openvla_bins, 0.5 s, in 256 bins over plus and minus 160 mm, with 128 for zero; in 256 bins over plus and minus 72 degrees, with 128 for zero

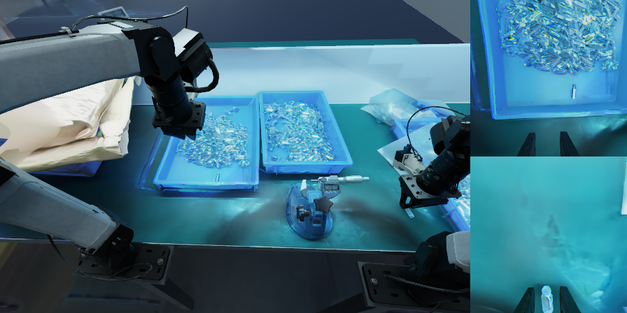R 443 122 565, 4 66 75, 100 -6 0, 23. L -111 -51 535, 5 44 90, 100 5 -8, 23. Camera 542, -4 -65 -76

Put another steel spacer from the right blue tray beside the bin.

124 96 110 129 130 130 67 128 128 128 128 128 128 66
